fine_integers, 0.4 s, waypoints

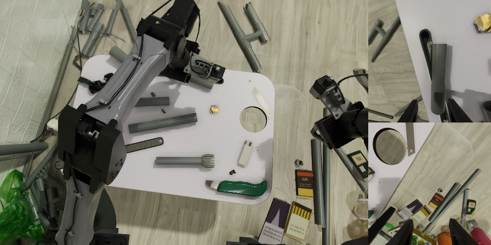R 329 -335 118, 16 11 -98, 53 -85 -1, 49. L 483 1 70, 17 -27 -95, -93 29 -24, 42. Camera 153 -6 759, 25 1 -97, 7 -100 0
32894,-33514,11849,-29512,-8425,-2804,4891,48321,118,6969,17955,-25002,5018,4156

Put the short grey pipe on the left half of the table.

32866,-33501,11841,-29510,-8424,-2799,4868,48385,247,2521,18012,-24992,4955,4190
